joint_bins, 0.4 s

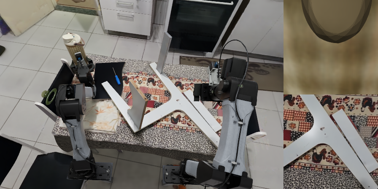R joints -12 78 99 -83 -6 -11, 282 -271 309, 48 1 -88, 2 -100 0, 92. L joints 8 128 69 61 -20 1, 577 370 152, 88 47 2, 47 -88 -1, 77. Camera -86 -3 891, 52 0 -86, 4 -100 2

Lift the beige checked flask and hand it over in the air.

128 128 128 128 128 128 255 128 128 127 128 128 128 102
